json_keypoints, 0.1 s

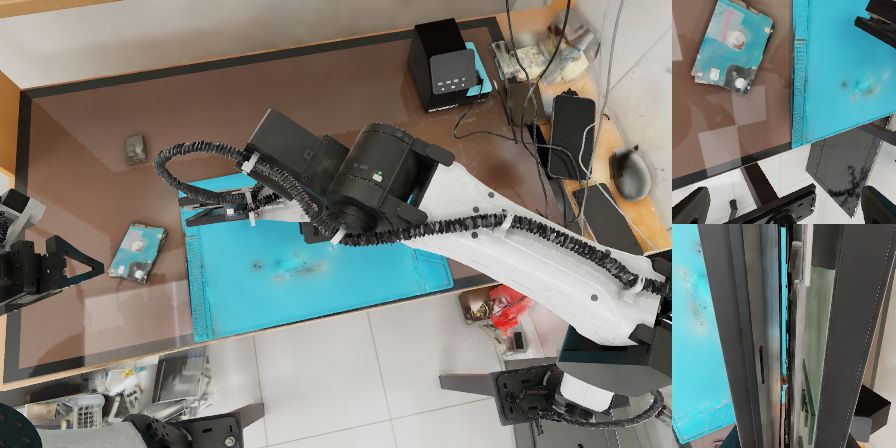R 301 40 233, 44 13 -89, 90 0 45, 38. L 251 391 166, 10 -49 -86, 5 -87 50, 93. Camera 76 46 750, 33 -5 -94, -14 -99 0
{"right": {"points": [248.3, 24.2, 339.6, 275.3, 40.1, 220.2, 327.1, 40.3, 245.9]}, "left": {"points": [238.9, 450.1, 269.8, 253.8, 342.0, 194.2, 247.9, 439.9, 137.8]}}

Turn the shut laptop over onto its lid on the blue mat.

{"right": {"points": [268.6, 35.1, 324.5, 324.9, 43.0, 218.3, 341.7, 43.1, 229.1]}, "left": {"points": [239.1, 449.9, 269.9, 253.8, 341.8, 194.2, 247.9, 440.1, 137.8]}}
